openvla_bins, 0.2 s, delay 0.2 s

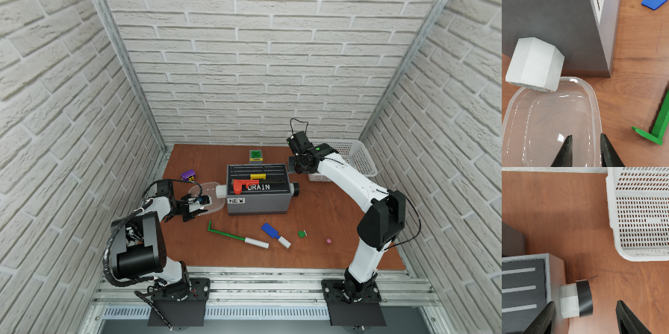R 204 0 856, 9 11 99, 100 1 -9, 57. L -204 176 871, 63 15 77, 23 90 -36, 26. Camera 865, 2 -65 -76

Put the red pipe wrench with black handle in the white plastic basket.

87 135 117 140 123 127 150 128 128 128 128 128 128 71
